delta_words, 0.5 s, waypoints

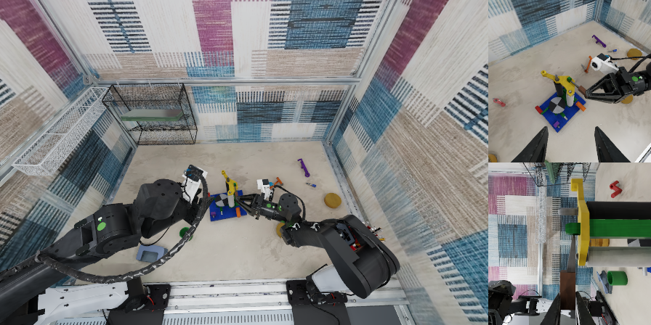R -25 618 319, -94 1 35, 0 100 -1, 13. L -121 487 264, 47 57 67, 82 -1 -57, 46. Camera 794, -1 78 62, 100 1 0

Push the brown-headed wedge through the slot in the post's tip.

R down 3 away 5 ccw 1 close 13 L tipaway 0 open 1
